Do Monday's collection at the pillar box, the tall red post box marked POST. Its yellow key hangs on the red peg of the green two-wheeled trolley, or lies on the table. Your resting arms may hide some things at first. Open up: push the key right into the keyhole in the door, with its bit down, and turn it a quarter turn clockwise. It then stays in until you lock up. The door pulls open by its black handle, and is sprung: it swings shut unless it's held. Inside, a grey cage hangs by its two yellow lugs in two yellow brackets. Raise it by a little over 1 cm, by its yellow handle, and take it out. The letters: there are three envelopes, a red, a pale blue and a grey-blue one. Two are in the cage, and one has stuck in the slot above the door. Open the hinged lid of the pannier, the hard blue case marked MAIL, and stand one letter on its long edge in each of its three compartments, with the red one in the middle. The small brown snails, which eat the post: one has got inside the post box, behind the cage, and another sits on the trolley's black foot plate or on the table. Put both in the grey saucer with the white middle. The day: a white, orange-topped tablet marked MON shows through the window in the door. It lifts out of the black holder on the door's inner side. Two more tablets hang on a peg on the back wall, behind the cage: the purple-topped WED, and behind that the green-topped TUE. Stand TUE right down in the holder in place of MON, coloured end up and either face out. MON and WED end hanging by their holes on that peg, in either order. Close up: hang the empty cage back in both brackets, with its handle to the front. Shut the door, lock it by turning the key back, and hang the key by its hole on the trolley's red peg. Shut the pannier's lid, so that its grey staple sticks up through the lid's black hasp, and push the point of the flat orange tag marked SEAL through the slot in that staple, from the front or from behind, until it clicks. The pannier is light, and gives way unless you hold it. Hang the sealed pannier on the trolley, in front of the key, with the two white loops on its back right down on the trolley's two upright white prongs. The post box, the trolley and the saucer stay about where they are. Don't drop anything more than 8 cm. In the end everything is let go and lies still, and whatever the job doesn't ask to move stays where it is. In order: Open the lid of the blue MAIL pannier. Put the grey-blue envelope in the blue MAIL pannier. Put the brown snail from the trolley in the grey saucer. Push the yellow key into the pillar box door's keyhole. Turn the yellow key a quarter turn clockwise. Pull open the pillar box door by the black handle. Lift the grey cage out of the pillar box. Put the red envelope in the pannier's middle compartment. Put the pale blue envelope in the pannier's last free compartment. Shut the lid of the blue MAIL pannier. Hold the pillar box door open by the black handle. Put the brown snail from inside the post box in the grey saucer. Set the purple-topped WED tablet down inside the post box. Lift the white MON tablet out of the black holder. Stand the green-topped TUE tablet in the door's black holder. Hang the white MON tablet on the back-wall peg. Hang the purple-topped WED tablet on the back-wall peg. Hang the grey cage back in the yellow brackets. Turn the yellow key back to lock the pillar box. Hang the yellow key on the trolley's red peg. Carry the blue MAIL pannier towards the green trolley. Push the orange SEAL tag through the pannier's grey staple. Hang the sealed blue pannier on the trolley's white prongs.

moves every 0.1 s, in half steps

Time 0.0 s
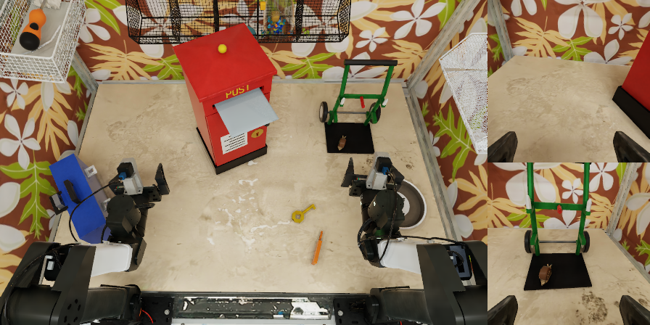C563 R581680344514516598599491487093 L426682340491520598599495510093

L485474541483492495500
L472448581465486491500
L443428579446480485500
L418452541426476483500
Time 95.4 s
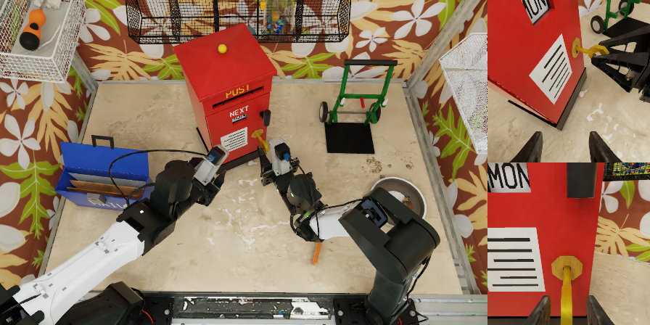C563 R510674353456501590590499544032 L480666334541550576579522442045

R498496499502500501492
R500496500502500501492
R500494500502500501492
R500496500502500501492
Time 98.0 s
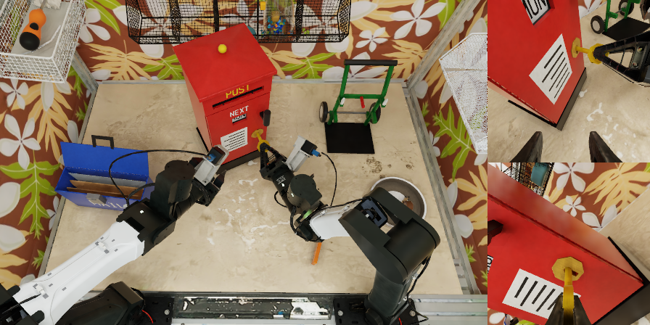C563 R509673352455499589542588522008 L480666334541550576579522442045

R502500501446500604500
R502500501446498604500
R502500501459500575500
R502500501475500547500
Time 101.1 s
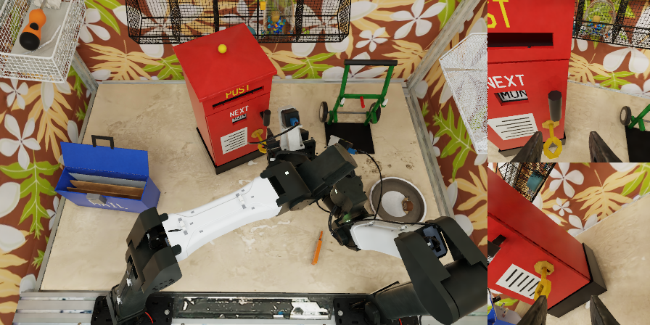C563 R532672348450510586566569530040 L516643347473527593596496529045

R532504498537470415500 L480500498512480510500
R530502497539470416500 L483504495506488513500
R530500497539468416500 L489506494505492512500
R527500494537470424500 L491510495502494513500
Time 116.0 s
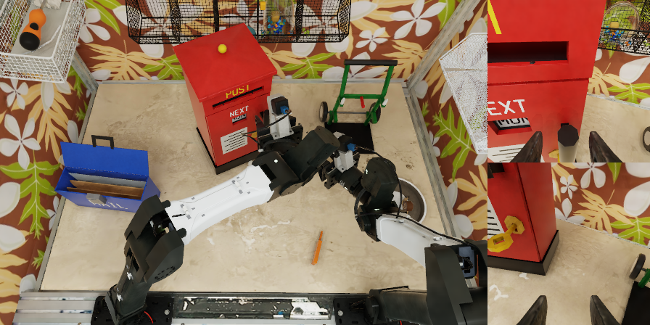C563 R545674349443523579581499559040 L509646358465521591594501535045

hold
hold
L502502501501500498495
L502502501501500498495
L502500501501500498490
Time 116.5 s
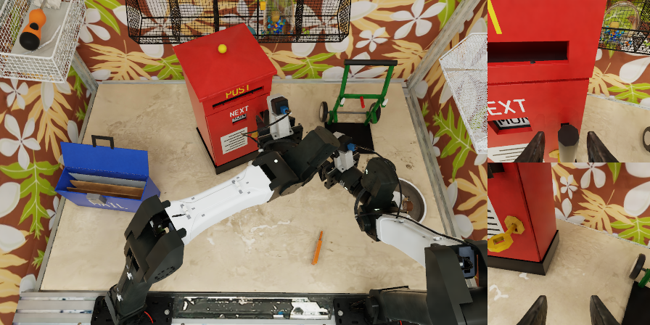C563 R545674349443523579581499559040 L509646358465521591594501535039

L501500503501500498490
L501502503500500500490
L501502503501500498490
L502500501501500498490
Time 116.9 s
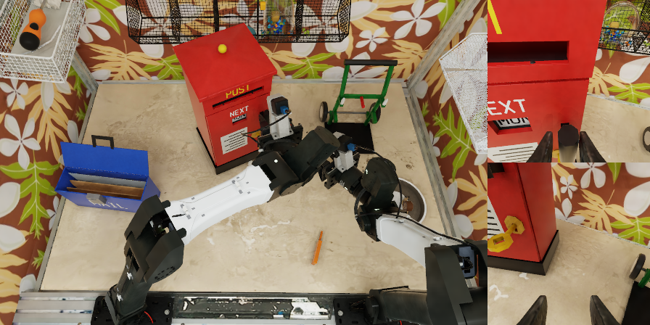C563 R545674349443523579581499559040 L509646358465521591594501535024

L502502501501500498490
L502502501501500498490
L501502503500500500491
L498502499499498502492
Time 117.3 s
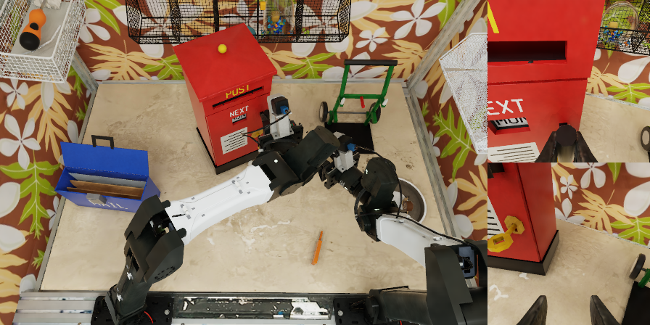C563 R545674349443523579581499559040 L509646358466521592594500535016

L498500499500498500495
L498500499500498500495
L497500501500498500505
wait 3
L505502478499516502500
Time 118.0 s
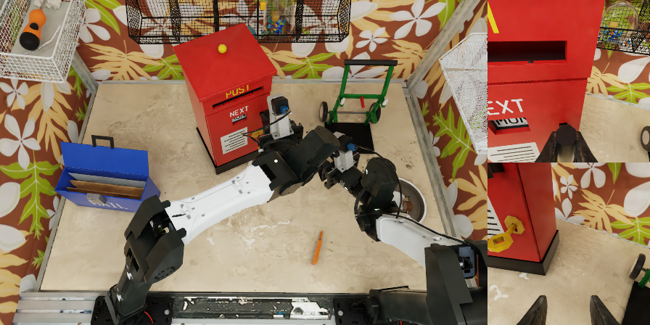C563 R545674349443523579581499559040 L509646358466521592594500534016

L512502456499534502500
L511502440499548502500
L509500440501550503500
L507500446504550501500
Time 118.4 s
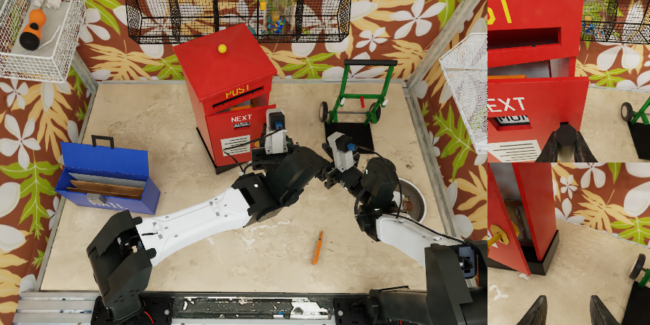C563 R545674349443523579581499559040 L511646348490523597599500511016

L504500447504552501500
L501500446504554501500
L497500444504554501500
L492500447504554501500
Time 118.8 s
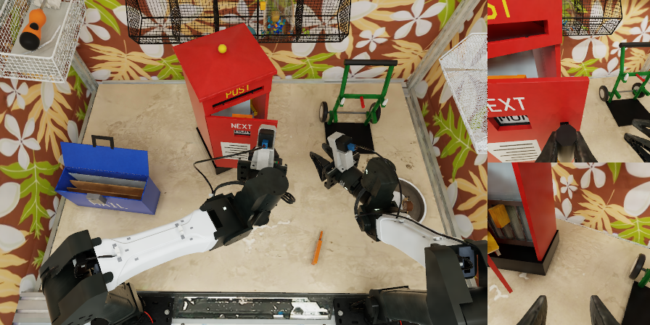C563 R545674349443523579581499559040 L509646338517523596599500483016

L487500450504554501500
L482500450504556501500
L480500450504556499500
L476500450504558499500
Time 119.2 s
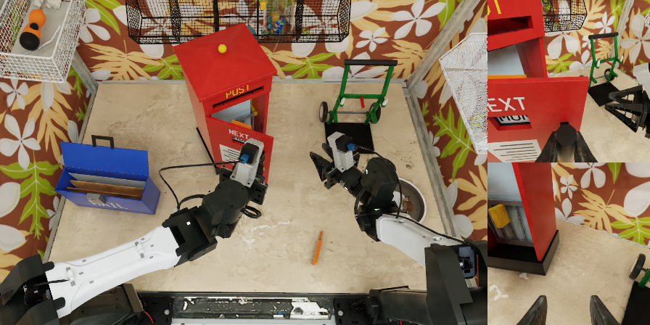C563 R545674349443523579581499559040 L505646329543523587590500456016

L473500452504558499500
L470500455504558499500
L468500456504558499500
L463500459504558499500
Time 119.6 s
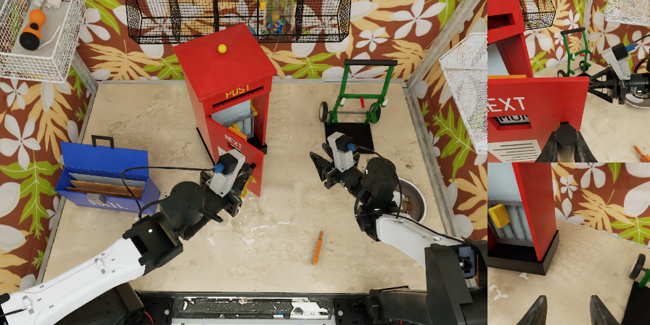C563 R545674349443523579581499559040 L499646322566523572574500433016

L460500460504560499500
L457500463504560499500
L457500465503560499500
L453502470503560499500
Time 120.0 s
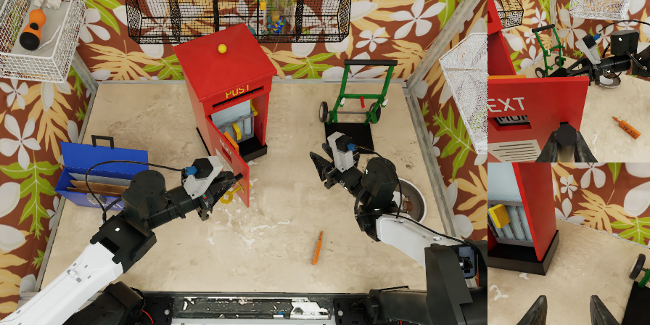C563 R545674349443523579581499559040 L490646316583523550551500414016

L450502472503560497500
L449500475503560499500
L448500479503560499500
L465500485501544498500
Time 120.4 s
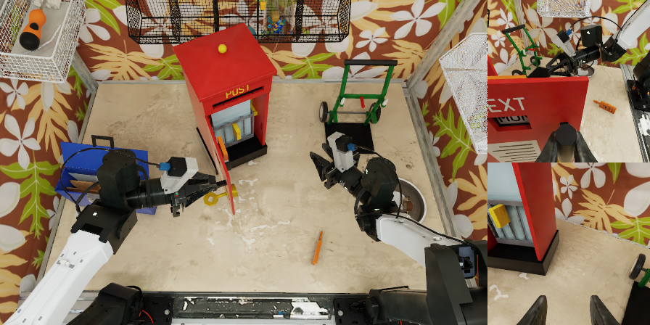C563 R545674349443523579581499559040 L481646313594523526527500404016

L483500488501528496500
L498498493501514496500
L501500496501510498500
L501500496501508498500
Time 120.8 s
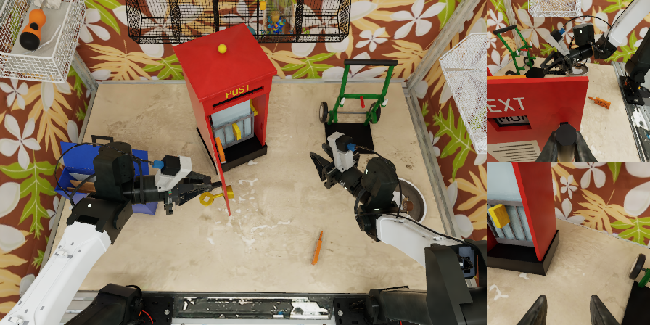C563 R545674349443523579581499559040 L480646313595523521522500402016

L501500496501508498500
L503500497501508498500
L503500497501508496500
L503500497501508496500
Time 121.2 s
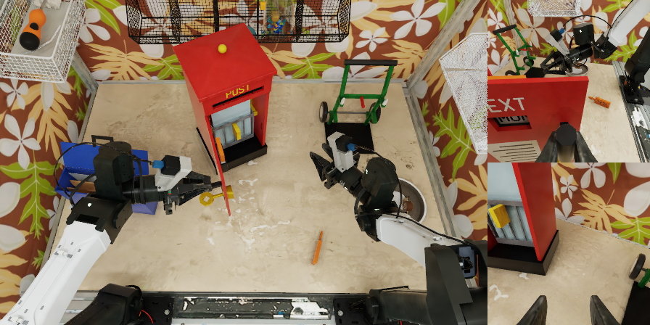C563 R545674349443523579581499559040 L480646313595523521522500402016

L503500497501508496500
L503500497501508496500
L503500497501508496500
L503500497501508496500
L503500497501508496500
L503500497501508498500
L503500497501506498500
L503500497
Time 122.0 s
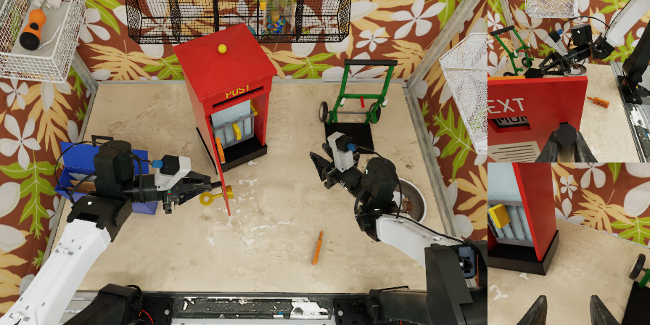C563 R545674349443523579581499559040 L480646313596522519520500402016

L503500497
L503500497
L503500497
L503500497
L503500497
hold
R450498505498504499500
R398494510497508501500
R362490513497512501500
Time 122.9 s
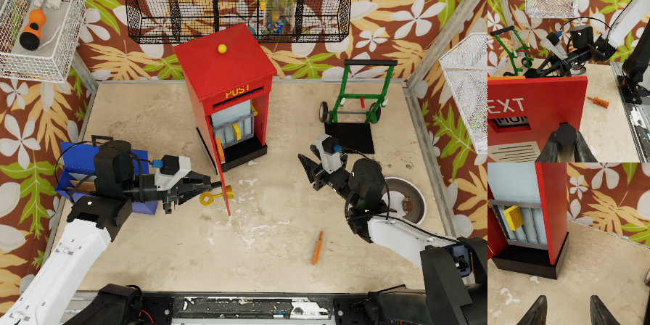C563 R532673347440523576578498562040 L480646313596522519520500402016

R364488524495522503500
R385490531495534503500
R392492529495538503500
R410500524496538501496
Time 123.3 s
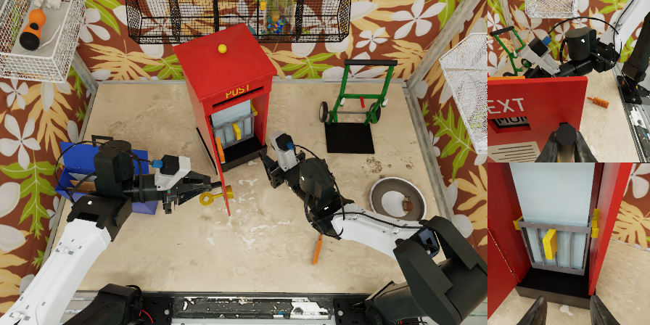C563 R507670347443522579581499559039 L480646313596522519520500402016

R426504522496536501500
R450508520496532499500
R460508519496528499500
R482510515496522499500
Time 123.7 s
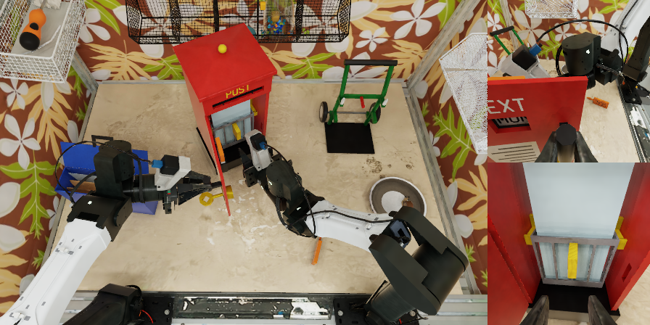C563 R496669348451522584586499550036 L480646313596522519520500402016

R496510513496518499500
R506512513496514499500
R503510509498510499500
R499508508498506499500
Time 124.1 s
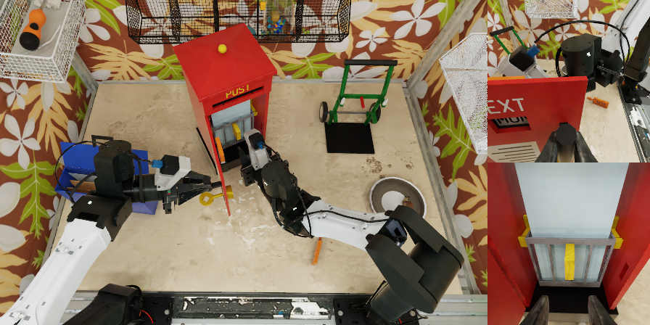C563 R497670349455522587589498546036 L480646313596522519519500402016

R498510508
R496508507
R496508507
R496508507
R496508507
R496508507
R496508505
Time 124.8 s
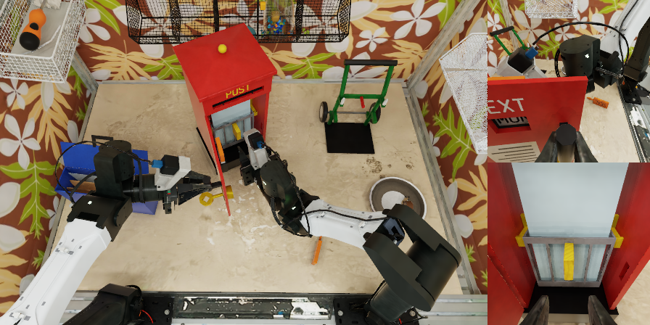C563 R497671350456523587589498545036 L480646313596522519519500402016

R497504501
R500500500
hold
hold
R491508520
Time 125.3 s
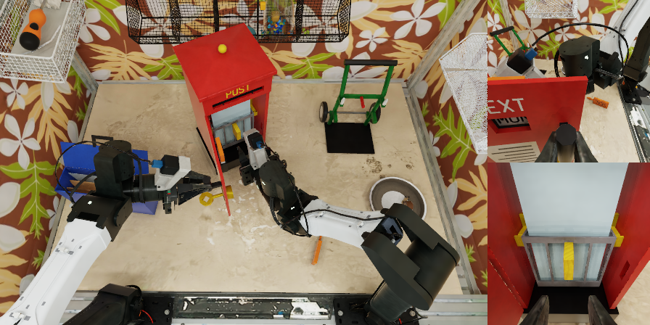C563 R496671350457523587589498545036 L480646313596522519519500402016

R485514541
R478522556
R480522555
R487514542
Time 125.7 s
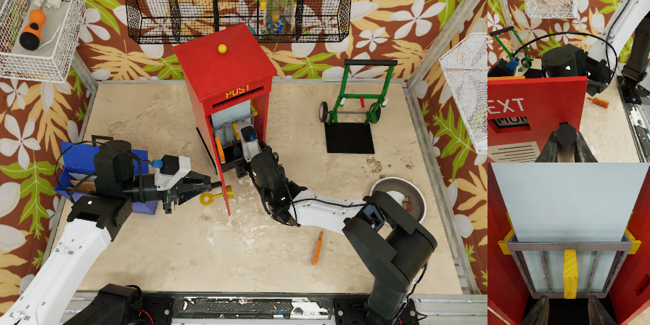C563 R493675357458524588590498543036 L480646313596522519519500402016

R487506534
R486504529
R489504528
R494506525
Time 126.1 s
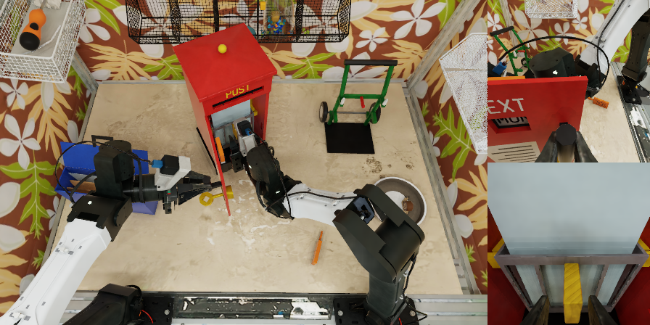C563 R490675361458523588590499543036 L480646313596522519519500402016

R496506520
R501494511
R503484503
R504484499
